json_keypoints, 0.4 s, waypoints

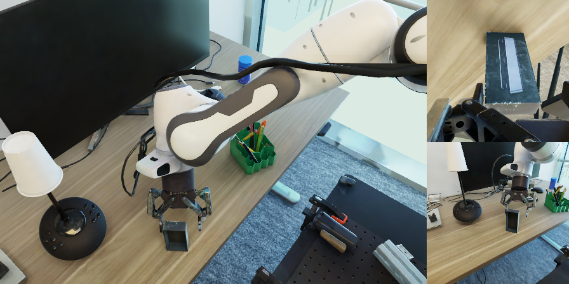R 544 208 91, -37 36 -85, -74 -68 3, 88. Camera 232 436 842, 44 -49 -75, -74 -67 0
{"arm": {"points": [589.0, 164.3, 193.3, 584.2, 244.6, 89.1, 504.5, 171.3, 92.6]}}

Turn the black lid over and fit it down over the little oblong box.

{"arm": {"points": [626.0, 138.0, 152.8, 599.9, 248.0, 85.2, 519.1, 175.4, 85.6]}}
